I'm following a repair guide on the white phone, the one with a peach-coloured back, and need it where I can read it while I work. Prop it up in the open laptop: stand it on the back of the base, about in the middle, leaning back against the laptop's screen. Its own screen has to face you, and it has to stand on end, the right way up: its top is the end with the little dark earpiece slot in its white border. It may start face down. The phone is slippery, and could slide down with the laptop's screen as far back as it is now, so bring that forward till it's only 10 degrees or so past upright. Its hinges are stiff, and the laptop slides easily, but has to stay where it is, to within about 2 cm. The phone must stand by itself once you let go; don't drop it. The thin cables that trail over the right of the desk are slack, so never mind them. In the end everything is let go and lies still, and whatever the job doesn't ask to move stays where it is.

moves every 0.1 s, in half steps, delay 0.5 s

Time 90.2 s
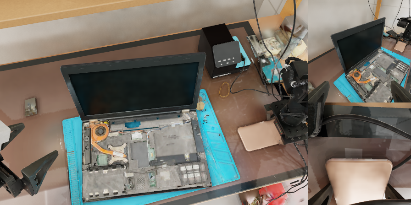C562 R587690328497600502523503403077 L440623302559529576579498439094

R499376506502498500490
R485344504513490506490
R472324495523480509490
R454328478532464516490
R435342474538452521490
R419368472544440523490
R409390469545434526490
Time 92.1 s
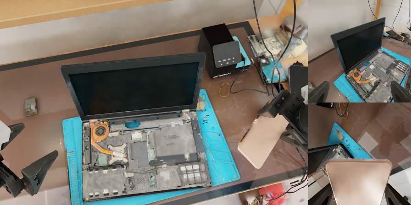C562 R564647314459587529568550447077 L440623302559529576579498439094

R407388483588432539490
R410386481590432539490
R414384480592432539490 L519500494500508496500
R416380478594434541490 L538500488503518492500
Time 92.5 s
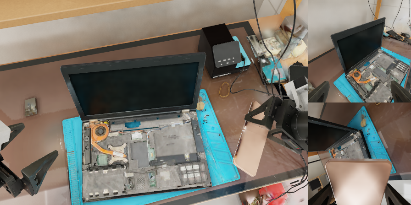C562 R553641309439573531571568482077 L440623302559529576579498439094

R418380474596434542490 L559500481505530489500
R421380468598434542490 L576502475508540487500
R423378467599434544490 L584506470508544485500
R426380463601434544490 L586514468508546483500
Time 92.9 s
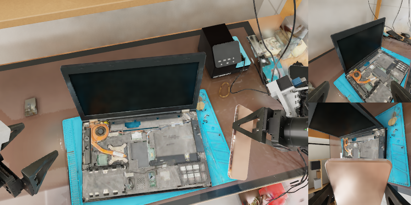C562 R544639306424558529563576516077 L440623302559529576579498439094

R428384459601434544490 L587516466508546483500
R431392457599434544490 L584514468508546483500
R433398456598436542490 L586508468508546483500
R435400452596438542490 L586508470506544483500
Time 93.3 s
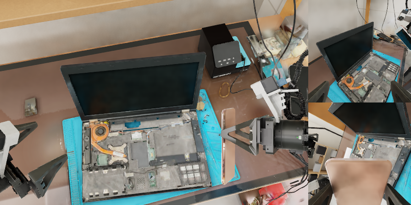C562 R536636304411541521546574549077 L450621300572523565568497426094

R432402448596440542490 L594506475506540485500
R430404443594442543490 L597504481506536485500
R420408444588446543490 L594500491505526489500
R412406445586452542490 L585496500505516491500
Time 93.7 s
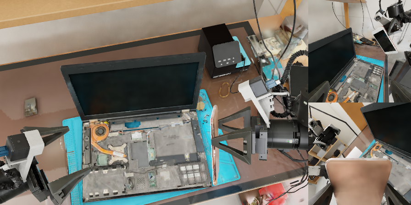C562 R527632302403525507521560577077 L465621296588513546547498412094

R421402454576462541490 L573494511505504495500
R434394464568472540490 L566500522502494496500
R463396475558482537490 L551504528498488498500
R478402481548488534490 L541502531498484498500
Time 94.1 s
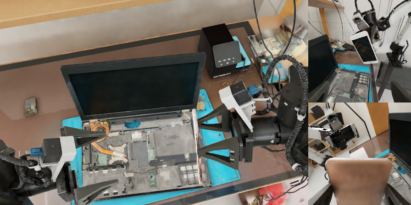C562 R517631298402515489495540592077 L482623292597506524524497403094

R490410485543490529490 L521496531500482498500
R491414487539490527490 L509494527502484498500
R491418487537490527490 L499496524500486498500
R491418487535490526490 L498498520500488498500
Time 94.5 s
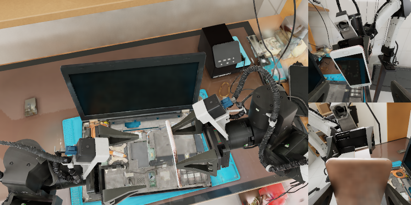C562 R506631294403511477480525595077 L495623291599504514514498401094

R494426485531492524490 L498498518500488498500
R496446485524494517490 L498498516500488500500
R501464488517496512490 L498500514500490500500
R503474492511498507490 L499502508
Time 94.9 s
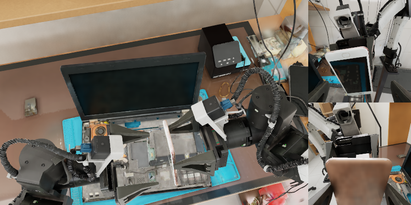C562 R505629294403510477479520596077 L498623292598503517517499401094

R505480495507500505490
R504484497
R502488498
R500496500 L500502496
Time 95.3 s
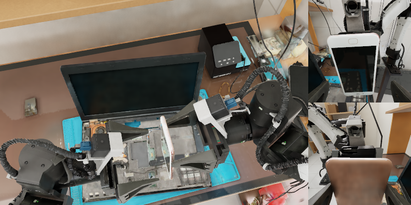C562 R504622293403505474475508596077 L497622294598503521521499402094

R500502504 L500502496
R500504502
R500504502
R500504502
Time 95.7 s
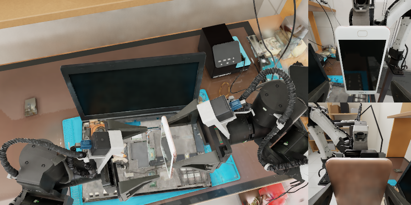C562 R504620292404503474474503596077 L497622295597503523523499403094

R500504502
R500504502
R500504502
R500504502
R500504502
R500504502
R500504500
hold
R500504500
R500504498508500501490 L500502498488500497500
R500504496518500504490 L500502498478500495500
R503504488543500511490 L500500500453500488500
R504506480567500516490 L500498500433500484500
R507510475588500521490 L500498500412500479500
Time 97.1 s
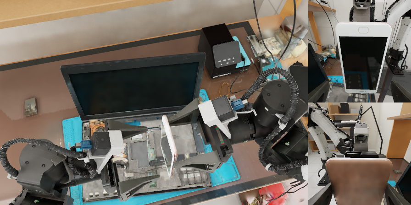C562 R504619292404503474474503596077 L497622295597503523523499403094

R508518471602500524490 L500498500398500476500
R509530477596502522490 L500498500400500476500
R506534483588504519490 L500498500408500479500
R506534487588504521490 L500498500410500479500
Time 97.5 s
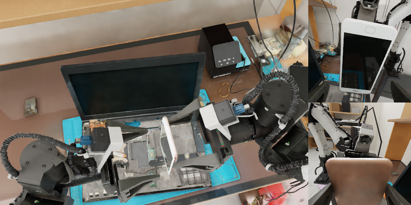C562 R504619292404503474474492596077 L497623295597503522523486404094

R506532485592504523490 L500498500406500477500
R506536485602504524490 L500498500396500476500
R506536485610504527490 L500498500390500475500
R505530489604504526490 L500498500400500476500
